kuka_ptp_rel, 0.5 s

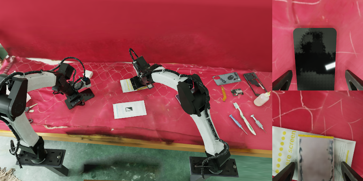R joints 40 137 109 -35 7 12, 444 -48 22, 41 20 -89, 45 -89 1, 83. L joints -13 102 57 -33 13 39, 326 286 18, 16 -26 -95, -81 -59 3, 94. Camera -225 -58 935, 56 3 -83, 5 -100 0

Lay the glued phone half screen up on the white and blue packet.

R: PTP_REL {A1 -0.09, A2 0.86, A3 -0.94, A4 1.78, A5 -0.12, A6 0.04}
R: GRIP(82.2)
L: PTP_REL {A1 0.10, A2 1.20, A3 -1.37, A4 2.83, A5 0.20, A6 0.13}
